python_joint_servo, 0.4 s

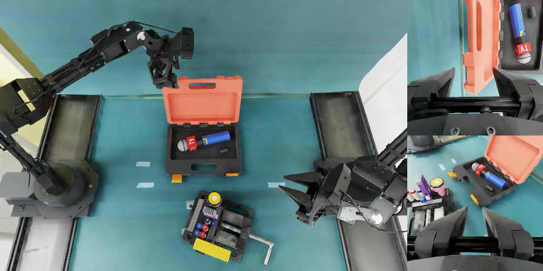R joints 53 -30 60 -68 74 115, -30 -214 198, 49 76 -44, 84 -54 1, 24. L joints 42 11 -10 -8 70 44, 302 86 232, 12 -34 -93, -99 0 -13, 65. Camera -202 -7 873, 42 1 -91, 0 -100 -2
right.servo_j([0.918, -0.532, 1.047, -1.193, 1.290, 2.014])
right.gripper.move(0.024)
left.servo_j([0.735, 0.183, -0.178, -0.148, 1.217, 0.772])
left.gripper.move(0.065)

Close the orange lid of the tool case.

right.gripper.move(0.023)
left.servo_j([0.726, 0.211, -0.147, -0.148, 1.153, 0.773])
left.gripper.move(0.066)
